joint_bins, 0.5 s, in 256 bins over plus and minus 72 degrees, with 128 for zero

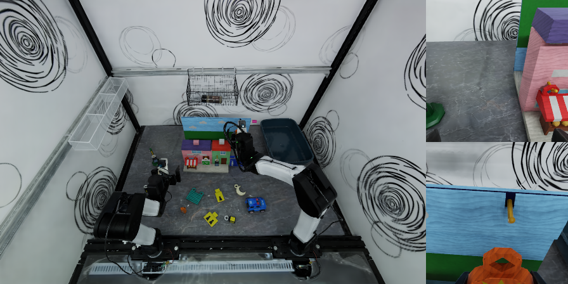R joints 34 104 67 20 34 7, 481 -86 227, 97 -1 -24, 0 -100 5, 47. L joints -3 85 9 62 1 0, 350 278 110, 97 -8 -24, -8 -100 1, 89. Camera -128 55 890, 64 0 -77, -1 -100 0

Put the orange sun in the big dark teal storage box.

101 99 145 44 66 127 5 128 128 128 128 128 128 255
